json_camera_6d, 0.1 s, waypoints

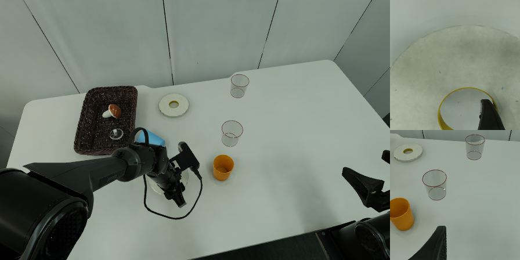R 347 70 447, -33 -40 86, 93 -29 22, 100. L -61 161 658, 15 47 87, 51 71 -48, 44. Camera 711, 0 -56 -83
{"right": {"position": [0.347, 0.070, 0.447], "rotation": [-0.158, -0.871, -0.465, 0.931, -0.289, 0.225], "gripper": 0.100}, "left": {"position": [-0.061, 0.161, 0.658], "rotation": [0.847, -0.516, 0.131, 0.509, 0.714, -0.481], "gripper": 0.044}}

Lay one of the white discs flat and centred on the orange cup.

{"right": {"position": [0.347, 0.070, 0.447], "rotation": [-0.158, -0.871, -0.465, 0.931, -0.289, 0.225], "gripper": 0.100}, "left": {"position": [-0.003, 0.128, 0.631], "rotation": [0.965, -0.263, -0.024, 0.208, 0.813, -0.544], "gripper": 0.031}}
